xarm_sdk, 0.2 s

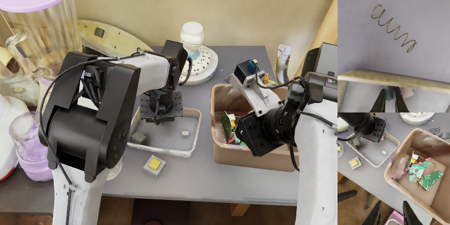R 272 -176 190, 49 26 -83, 46 -89 -1, 31. L 433 -14 18, 24 1 -97, 5 -100 0, 15. Camera -57 -20 665, 62 -2 -78, -3 -100 0
right.set_servo_cartesian([271.6, -176.5, 189.8, -179.4, -33.9, 26.8])
right.set_gripper_position(282)
left.set_servo_cartesian([433.1, -13.5, 18.1, -180.0, -14.2, 3.0])
left.set_gripper_position(134)

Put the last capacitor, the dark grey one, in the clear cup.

right.set_gripper_position(284)
left.set_servo_cartesian([431.3, -11.7, 15.9, -179.4, -13.7, 2.9])
left.set_gripper_position(85)
